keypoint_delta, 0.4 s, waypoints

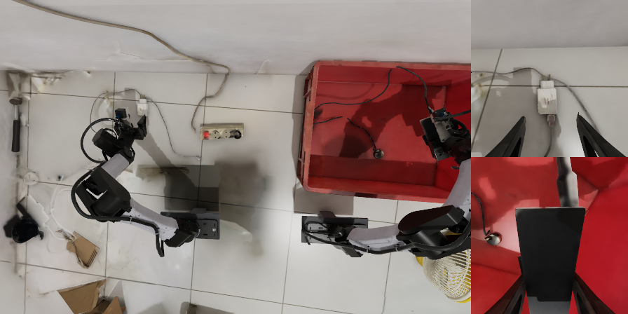R 540 1011 -22, 8 98 18, 90 -15 40, 52. L -537 1120 62, 6 66 75, 100 -1 -7, 62. Camera 1201, -12 99 -8, 99 12 0

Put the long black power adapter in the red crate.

R509598508506492501432513473 L500500500495500500504500500
